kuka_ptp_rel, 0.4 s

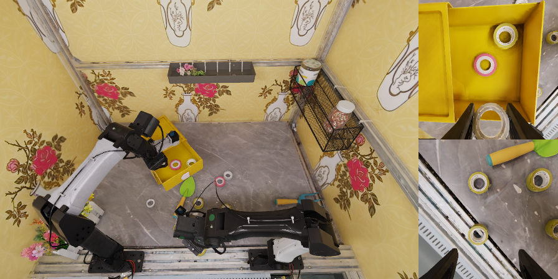R joints 83 82 62 -55 11 32, 68 -14 121, 22 23 -95, 77 -64 2, 72. L joints -29 92 102 -79 6 27, 298 124 257, 26 -26 -93, -82 -57 -7, 40. Camera -131 -62 885, 65 0 -76, -1 -100 -2

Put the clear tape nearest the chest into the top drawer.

R: PTP_REL {A1 3.27, A2 -0.32, A3 -2.99, A4 1.47, A5 0.51, A6 3.94}
L: PTP_REL {A1 0.05, A2 -0.06, A3 -0.17, A4 0.16, A5 -0.05, A6 0.14}
L: GRIP(36.3)
